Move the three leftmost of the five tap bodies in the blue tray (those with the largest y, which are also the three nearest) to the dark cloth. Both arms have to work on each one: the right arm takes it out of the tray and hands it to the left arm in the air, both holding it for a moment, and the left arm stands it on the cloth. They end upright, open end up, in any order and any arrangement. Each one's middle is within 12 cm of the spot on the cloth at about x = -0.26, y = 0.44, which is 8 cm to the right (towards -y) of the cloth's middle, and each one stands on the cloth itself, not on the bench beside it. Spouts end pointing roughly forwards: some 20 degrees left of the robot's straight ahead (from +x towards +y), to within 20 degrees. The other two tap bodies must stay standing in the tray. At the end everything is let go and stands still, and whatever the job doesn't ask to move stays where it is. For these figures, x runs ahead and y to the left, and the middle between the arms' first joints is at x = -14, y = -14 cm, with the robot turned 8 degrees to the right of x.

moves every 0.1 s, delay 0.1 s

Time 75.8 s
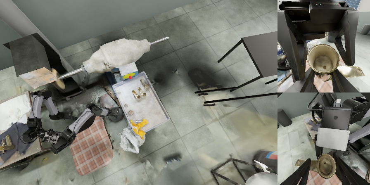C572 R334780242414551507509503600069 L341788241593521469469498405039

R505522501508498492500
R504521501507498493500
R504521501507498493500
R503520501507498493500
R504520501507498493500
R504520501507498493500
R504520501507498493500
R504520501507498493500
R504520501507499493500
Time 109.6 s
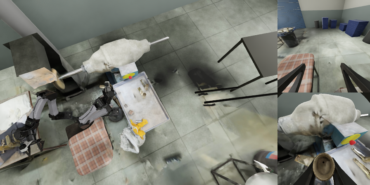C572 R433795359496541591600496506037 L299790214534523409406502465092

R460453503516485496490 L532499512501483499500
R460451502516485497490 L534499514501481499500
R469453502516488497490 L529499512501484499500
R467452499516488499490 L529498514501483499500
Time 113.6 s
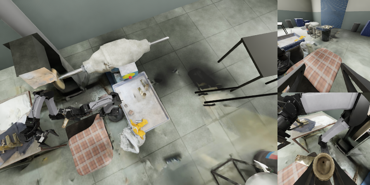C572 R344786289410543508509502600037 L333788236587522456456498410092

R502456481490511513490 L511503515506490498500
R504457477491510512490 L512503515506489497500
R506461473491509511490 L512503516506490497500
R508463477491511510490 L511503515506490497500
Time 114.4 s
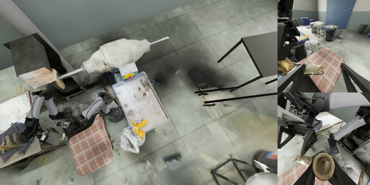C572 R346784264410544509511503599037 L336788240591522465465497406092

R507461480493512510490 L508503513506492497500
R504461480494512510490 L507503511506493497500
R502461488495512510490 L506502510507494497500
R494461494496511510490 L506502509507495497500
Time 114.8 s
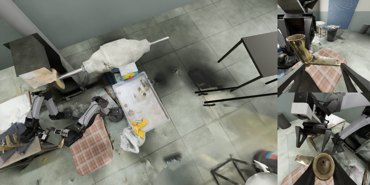C572 R347782250410544509513506599037 L337788241592523467467496406092

R485460500497510509490 L506502508507495497500
R477457499495509510490 L506502508507495496500
R473456496492507510490 L506502508506495496500
R471457501491505509490 L506502507506495496500
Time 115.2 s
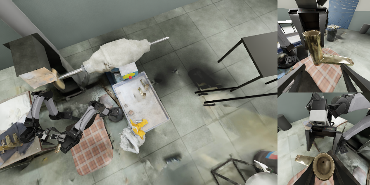C572 R342779244410543511515507599037 L337788242592523468468496405092

R470457501491502509490 L506502507506495497500
R471456504491502509490 L506502507506495497500
R470455506492502510490 L506502507506496497500
R480463507495502509490 L506502507507496497460
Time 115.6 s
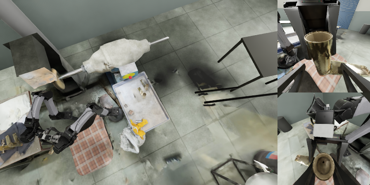C572 R334778243411544510515508598037 L337788242592522468468496405092

R489469508497503509490 L506503507507496497460
R496472509498504508490 L505503507507496497460
R499476508499504507490 L505503507507496497460
R500481509500505506490 L505503508508496497460
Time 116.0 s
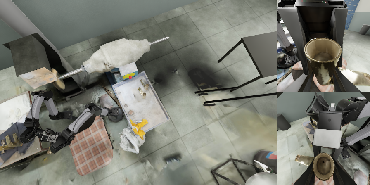C572 R330778244411545510514505599037 L337788241592522467468495405039

R500485510501505505490 L506503508508495496462
R500485511501505505490 L506503508508496496462
R500488510502504504490 L505504507508496497462
R501491509503503503490 L505505507508496497490
R502494508504503502490 L505505507508496497490
R502497508504502500490 L505506507508497498490
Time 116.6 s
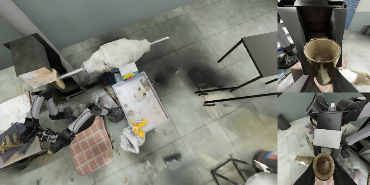C572 R330778244411545511514504599037 L337788241592523468468496405039

R502499507505501499490 L505506506508497498490
R503501507505501498490 L504506506508497498490
R503501506505501499490 L504506506508497498490
R503501506504501499490 L504506505507497498490
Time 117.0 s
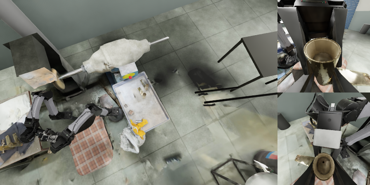C572 R330779244412545511514503599037 L337788242592523468468497405039

R503500506504501499490 L504505505507497498490
R503500506504501499490 L504505505507497498490
R503500507504501499490 L504505505506497498490
R503500507503501499490 L504504505506497498490
R503500506503501499490 L504504505506497498490
R503500506503501499490 L504505505506497498490
R503499506503501499490 L504504505506497498490
R503500506503501499490 L504504505506497498490
R503499506503501499490 L504504505506497498490
R503499506503501499490 L504504505506497498490
R503499507503501499490 L504504505506497498490
R503499506503501499490 L504504504506497498490
R503498506 L504503504505498499490
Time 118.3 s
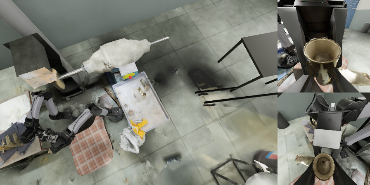C572 R331779244412546511513501599037 L337789242592523469469499405039

R502497506 L503502503504498499490
R502496507 L503501503503499499490
R502496506 L502501503503499499490
R503494506500502500533 L503497504501498499490
R504493505500502500533 L503494504499497498490
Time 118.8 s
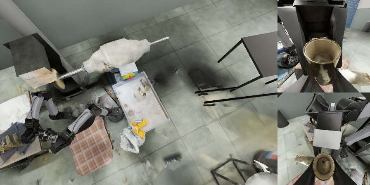C572 R331780244412546512513500599040 L337789242592523470469501405039

R504491505500502501529 L504490504496497498490
R505490506 L504483503491496497490
R516484506499502501500 L504478503488495496490
R528479506496502502500 L504475503487495496490
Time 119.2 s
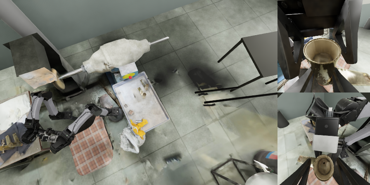C572 R331779244412546511513501599069 L338791243592525471469504405039

R537479507497502502500 L497478494485502498490
R541481513500503501500 L490480484484509500490
R539480519501504502500 L482480475483517501490
R536480522502505502500 L476481469484522501490
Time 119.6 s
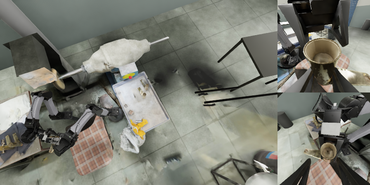C572 R340778239412546507511505599069 L336790240590525464463500407039

R533481523503505502500 L470480465486525500490
R532483523504504502500 L467476463486527499490
R524484524504504502500 L464473464485528499490
R516484524503504502500 L462471466484528500490
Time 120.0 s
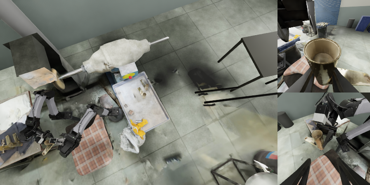C572 R347778238412546507511505599069 L327791231577526442440500420039

R510484525503505502500 L459468468483528500490
R509484523503504502500 L456466469482529501490
R508484522503503502500 L453465472482530502490
R508484521504503502500 L451463475482530502490
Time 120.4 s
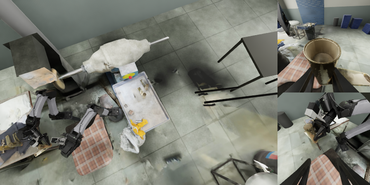C572 R348778239412546508512505599069 L316791223559527424421501439039

R508484521504503502500 L448461479481531503490
R508484521504503502500 L446460481480531503490
R508484520503503502500 L445459485480531504490
R508484520503503502500 L443457488479531504490
